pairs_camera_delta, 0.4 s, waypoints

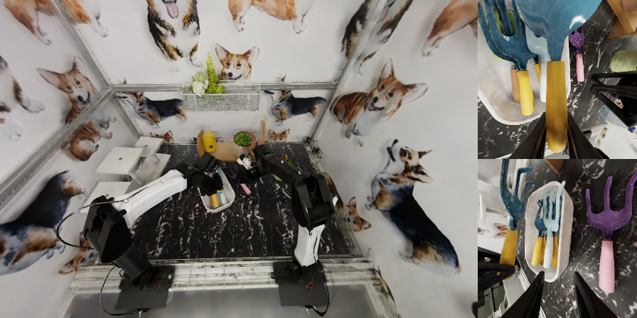R 0 115 790, -70 46 55, 66 11 74, 42. L -93 142 731, 36 41 84, 85 -51 -11, 24. Camera 790, 0 -65 -76

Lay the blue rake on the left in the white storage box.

R: position x=+35 y=+14 z=+16 rotation rx=+5.8 ry=+9.3 rz=-10.8 grip=+1 | L: position x=-7 y=+20 z=+7 rotation rx=-7.3 ry=-14.3 rz=+8.7 grip=-24
